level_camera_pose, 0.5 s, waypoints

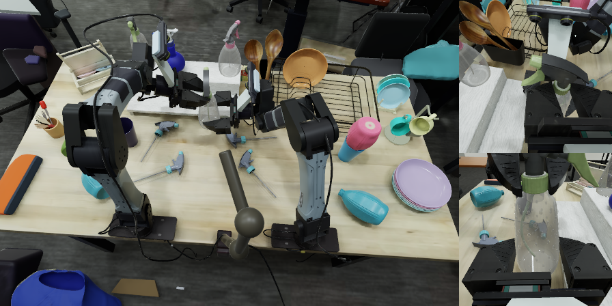R -68 724 565, -99 10 1, 1 -4 100, 69. L -63 621 560, 93 36 12, 13 1 -99, 28. Camera 849, 1 87 49, 100 -1 0
R483681391401510501501496600069 L484655390593536512513501401028

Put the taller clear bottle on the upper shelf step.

R483684390401511497498501600030 L484658390593535509513493401000
